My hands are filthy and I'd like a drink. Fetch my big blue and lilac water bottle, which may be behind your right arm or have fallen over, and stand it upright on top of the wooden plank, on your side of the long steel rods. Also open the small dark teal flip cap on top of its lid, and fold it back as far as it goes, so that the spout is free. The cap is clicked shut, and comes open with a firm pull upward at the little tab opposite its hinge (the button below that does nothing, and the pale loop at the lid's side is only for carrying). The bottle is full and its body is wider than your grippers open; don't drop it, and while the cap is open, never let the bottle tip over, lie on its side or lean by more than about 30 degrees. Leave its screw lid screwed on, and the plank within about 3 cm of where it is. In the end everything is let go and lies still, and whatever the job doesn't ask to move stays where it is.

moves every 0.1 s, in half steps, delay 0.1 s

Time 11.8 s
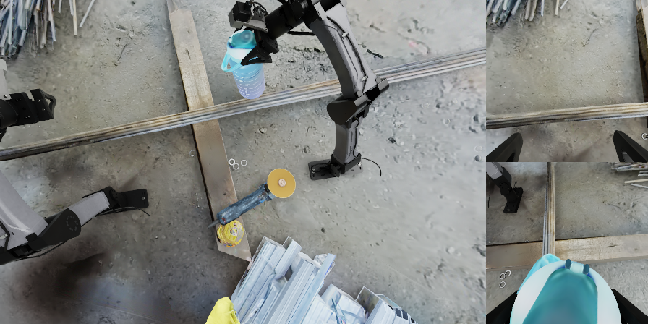C585 R502667339425563480482510598084 L378661298493587548598497518092

R485368447511494541490
R469368427509492541490
R474370435509492541490
R477372437509490541490
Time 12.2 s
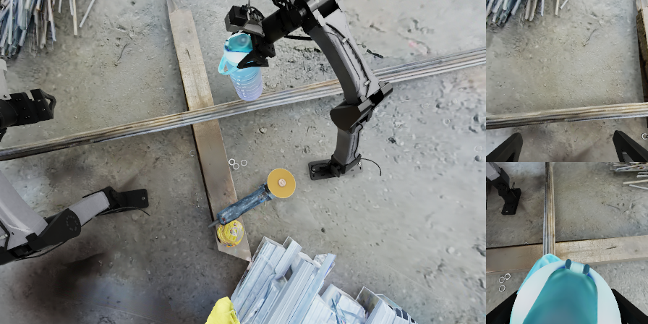C585 R501667336425564482484508598084 L378661298493587548598497518092

R464372422505488542490
R471376430505490542490
R474376433503490542490
R462376413500488543490
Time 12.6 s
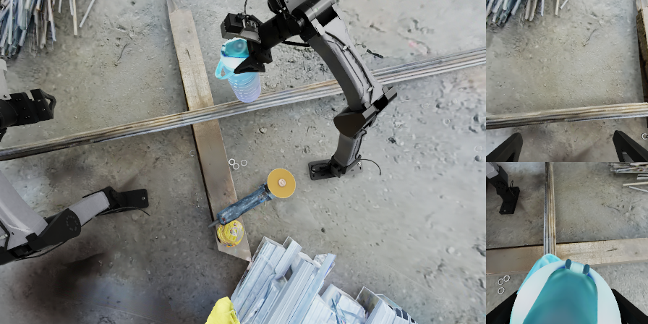C585 R498666332425565484484505599084 L378661298493587548598497518092

R467378421498488543490
R472378426498486543490
R461380409495484542490
R469382419497486542490
